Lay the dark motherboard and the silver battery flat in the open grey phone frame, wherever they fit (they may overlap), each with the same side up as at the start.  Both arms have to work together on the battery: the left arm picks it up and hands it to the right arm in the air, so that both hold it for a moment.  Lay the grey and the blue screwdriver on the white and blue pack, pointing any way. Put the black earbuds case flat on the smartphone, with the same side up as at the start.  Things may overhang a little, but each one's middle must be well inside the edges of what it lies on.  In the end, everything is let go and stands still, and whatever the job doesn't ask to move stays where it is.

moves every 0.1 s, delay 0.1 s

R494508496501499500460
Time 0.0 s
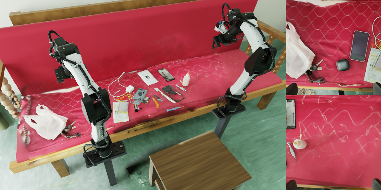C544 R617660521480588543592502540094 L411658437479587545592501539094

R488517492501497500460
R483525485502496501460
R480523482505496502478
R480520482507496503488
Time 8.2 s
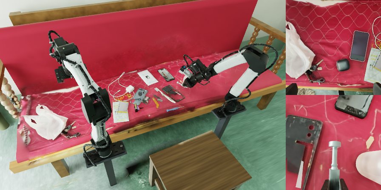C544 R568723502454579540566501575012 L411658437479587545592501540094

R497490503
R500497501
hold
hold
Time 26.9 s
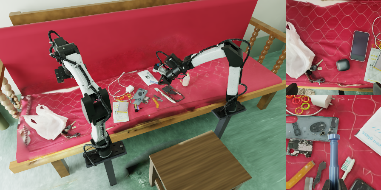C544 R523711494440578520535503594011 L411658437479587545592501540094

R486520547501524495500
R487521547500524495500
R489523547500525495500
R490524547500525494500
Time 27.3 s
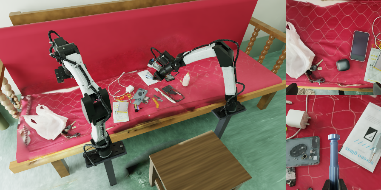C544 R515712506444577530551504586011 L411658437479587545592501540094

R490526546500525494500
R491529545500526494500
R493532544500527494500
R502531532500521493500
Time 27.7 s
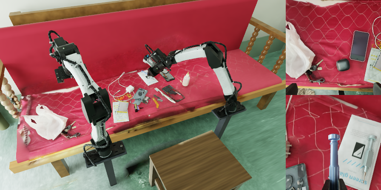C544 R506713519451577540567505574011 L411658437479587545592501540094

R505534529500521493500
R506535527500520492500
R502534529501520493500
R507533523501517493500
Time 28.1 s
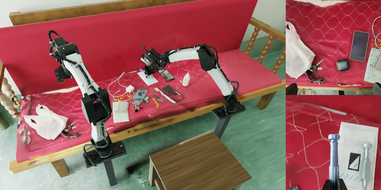C544 R502716526457578546577505563011 L411658437479587545592501540094

R513535516501514493500
R514535513501512493500
R512535512501511494500
R511536512502510494500
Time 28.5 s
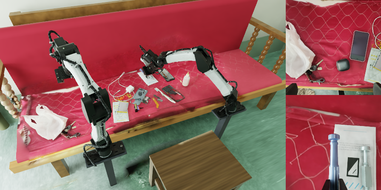C544 R502719529462579548583505556011 L411658437479587545592501540094

R511534511502510494500
R509532512502510494500
R508531512502509495500
R508530511503508495500
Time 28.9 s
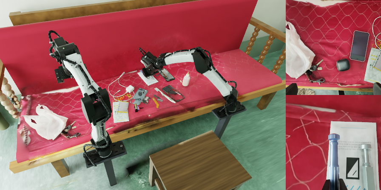C544 R502723530465580549585505553011 L411658437479587545592501540094

R511528509502507494500
R510526509503507494500
R510525508503506494500
R510524508503506494500
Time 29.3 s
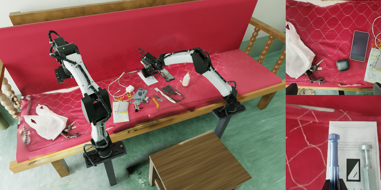C544 R502725530466580550586505551011 L411658437479587545592501540094

R510523508502506495500
R509523507502506495500
R508521506502505495500
R506513505502503497500
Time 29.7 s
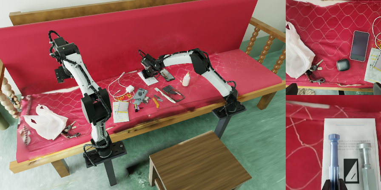C544 R503729531470580551587502549011 L411658437479587545592501540094

R503502504
R501497503
R500497501
R499498501
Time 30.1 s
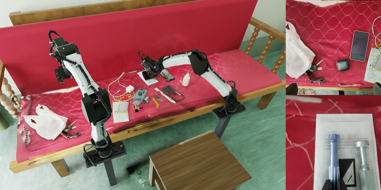C544 R504731532473580553588499547011 L411658437479587545592501540094

R499498500
R499498500
hold
hold
hold
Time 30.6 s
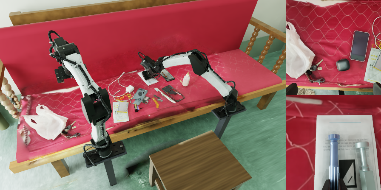C544 R504731532472580554588499547011 L411658437479587545592501540094

hold
R501500499500500500514
R501500499500500500511
R501499499499500500507
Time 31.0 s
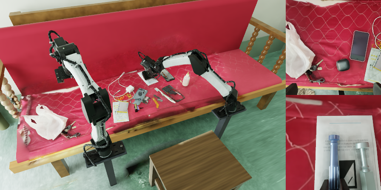C544 R504731532472580554588500547018 L411658437479587545592501540094

R501498499
R500497500
R500498499
R501494498
R501490496
R503480493
R505470489
R504464482500495500500
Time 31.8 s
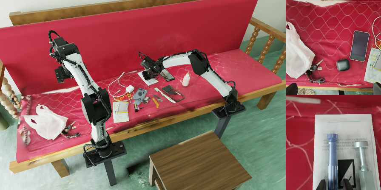C544 R505731532473580553589500546022 L411658437479587545592501540094

R503462477500491500500
R502470467499488499540
R499478456498484498540
R496486447498482497540
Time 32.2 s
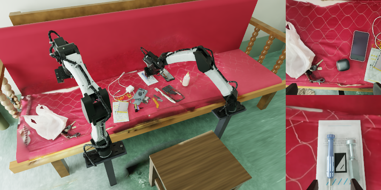C544 R507721529470579553587501549051 L411658437479587545592501540094

R494488445498481498522
R493488448499482499512
R493487450500483501500
R492486452500483502500
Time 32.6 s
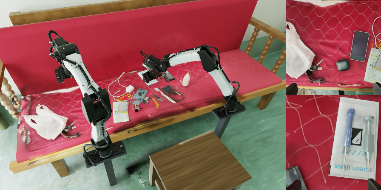C544 R508720513466582546579498561082 L411658437479587545592501540094

R492487451500483502500
R491489451500483503500
R492491450500483502500
R492494450499483502500
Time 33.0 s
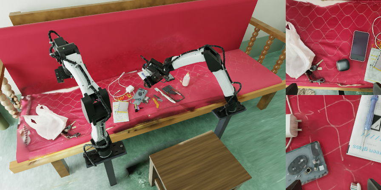C544 R508719500461583541570498571082 L411658437479587545592501540094

R492495451499483502500
R493495465500487503500
R493496468500488503500
R493498471500488503500
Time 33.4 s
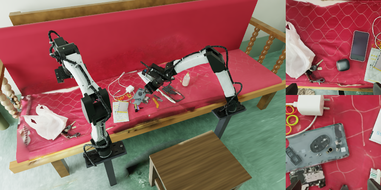C544 R508720487457583535561498579082 L411658437479587545592501540094

R493499469500488503500
R493496474500489503500
R492497478500490503500
R492498483500491503500
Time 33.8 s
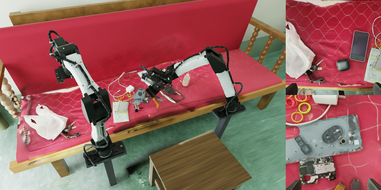C544 R508723481455584532556498583082 L411658437479587545592501540094

R494499484500492503500
R494501484499492502500
R494501484499491502500
R493501484499491502500
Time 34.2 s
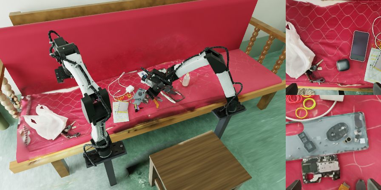C544 R507724480454584530553499585082 L411658437479587545592501540094

R495503484500491502500
R495503484500492502500
R495501486500493502500
R494498488500494502500
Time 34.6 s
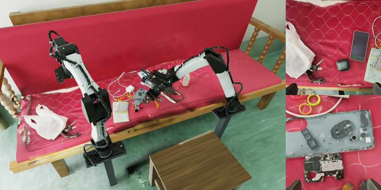C544 R507726478453583529550499586082 L411658437479587545592501540094

R494497489500494502500
R495497489499495501500
R495498489499495501500
R496498489499495501500
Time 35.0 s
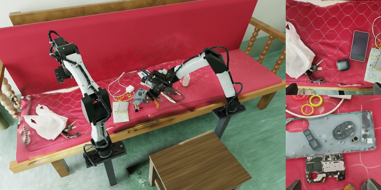C544 R507726478452583528550499587082 L411658437479587545592501540094

R496498491500495501500
R497498494500497501500
R498498497
hold
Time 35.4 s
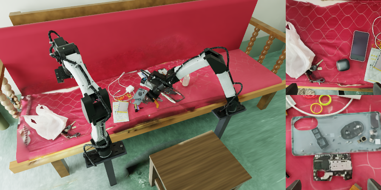C544 R506726475450583526546500589082 L411658437479587545592501540094

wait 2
R493503503500499500500
R487506506
R486507506
R487513507
R492522506
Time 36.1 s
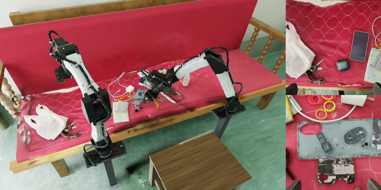C544 R504724475448582525544501590082 L411658437479587545592501540094

R495527506
R495526505500500497500
R495521505
R496520505
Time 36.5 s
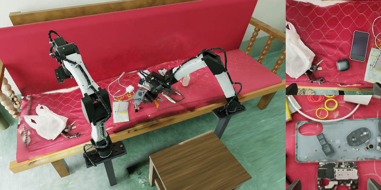C544 R503728475448582525544501590082 L411658437479587545592501540094

R497521505
R497523506
R499524505
R500523505
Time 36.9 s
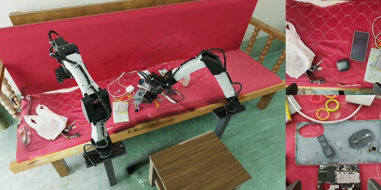C544 R502729475447581525543501590082 L411658437479587545592501540094

R501521505499501497500
R502521505499501497500
R502521504499501496500
R503522504500501496500
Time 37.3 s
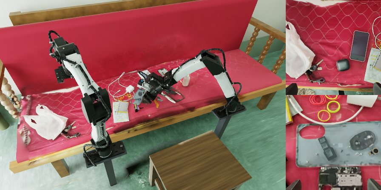C544 R501729475446581524543501590082 L411658437479587545592501540094

R504519504500501496500
R502509504
R501502504
R501502503
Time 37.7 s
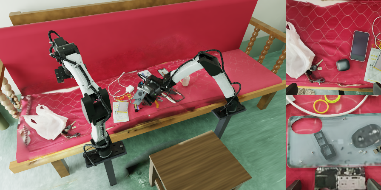C544 R501734475449583524543500590082 L411658437479587545592501540094

R501502502
R501502502
R501502502
R501502502
R501502501
R501502501
R501502501
R501502501
R501502501
R501501500
R502502500500500499460
R502501500500500499460
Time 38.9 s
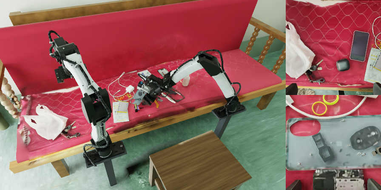C544 R501734476448582524543501590073 L411658437479587545592501540094

R503501500500500499460
R503502500500500499460
R503501500500500499460
R503502500500500499460
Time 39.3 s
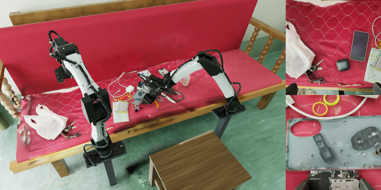C544 R501734476448582524543501590063 L411658437479587545592501540094

R503494500
R503486500
R503476500
R501465500
R500459500
R498453500
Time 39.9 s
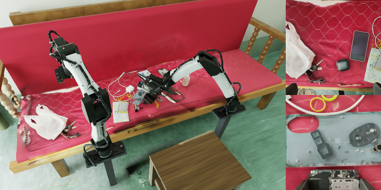C544 R503734476452585524543499590063 L411658437479587545592501540094

R495454500501500505490
R491454500501500508490
R489456500501500509490
R488457500501500510490
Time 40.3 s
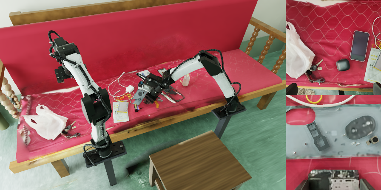C544 R505733476457587523543497590063 L411658437479587545592501540094

R486457500501500511490
R485456501501500511490
R486460501501500511490
R489470500501500508490
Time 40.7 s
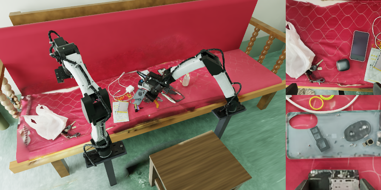C544 R504728476454586524543498590063 L411658437479587545592501540094

R495486499500500504490
R498499499
R500504499
R500505499
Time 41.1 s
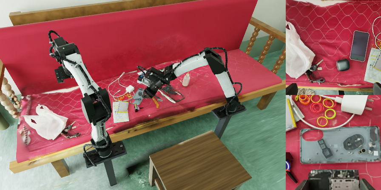C544 R502721476449583524544500590063 L411658437479587545592501540094

R500504499
R500504499
R500504499
R500504499
R500504499
R500504499
R500504499
R500504499
R501504499
R501504500
R501504500
R501505499
R501504499
R505499508500504499490
R509494516500507499490
R514491528500510499490
R519489538500512499490
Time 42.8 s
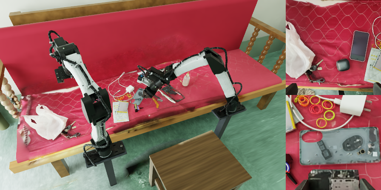C544 R501721477449582525545501589063 L411658437479587545592501540094

R524488543501513499490
R526486543501513499490
R526484540501511499490
R524481539501511500490
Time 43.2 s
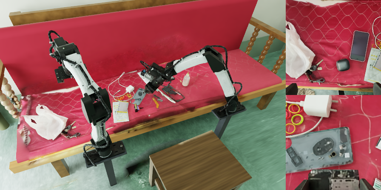C544 R506722490454583530555501583063 L411658437479587545592501540094

R525482539501510500490
R526484538501510500490
R527486538501509500490
R526486538501509500490
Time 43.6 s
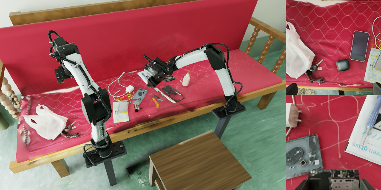C544 R512721504457583535564501577063 L411658437479587545592501540094

R524485537501508500490
R522485537501507500490
R521486536501507500490
R520486536501506501490
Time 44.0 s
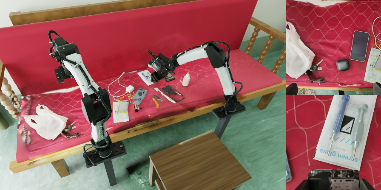C544 R519721517461583539572500570063 L411658437479587545592501540094

R519487536501506501490
R517489536501506501490
R515491536501506501490
R513492537501505501490
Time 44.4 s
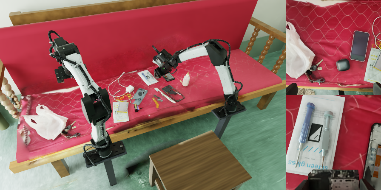C544 R527721529466583543578500562063 L411658437479587545592501540094

R513497538501505501490
R514504538500506500490
R514510537499506499490
R512510537499506499490
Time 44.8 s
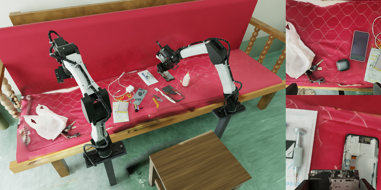C544 R532720541469583547583500555063 L411658437479587545592501540094

R506505525500503500490
R506506521500503500490
R505508518500503500490
R504510520500504500490
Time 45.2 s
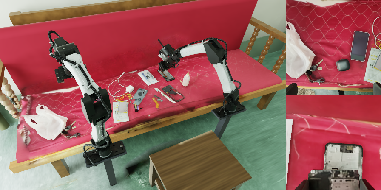C544 R536724550473583549587500550063 L411658437479587545592501540094

R503507517500503501490
R501506514501503501490
R499505510501502502490
R497507508501502502490
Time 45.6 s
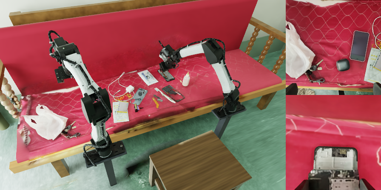C544 R538727553475584549588499547063 L411658437479587545592501540094

R498509508
R499510507501503501490
R501511507500503501490
R501511506500503500490
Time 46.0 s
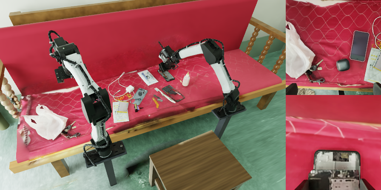C544 R537729554474583549588500547063 L411658437479587545592501540094

R502511505500503500490
R503508505500503500490
R503505505500503500490
R503504504
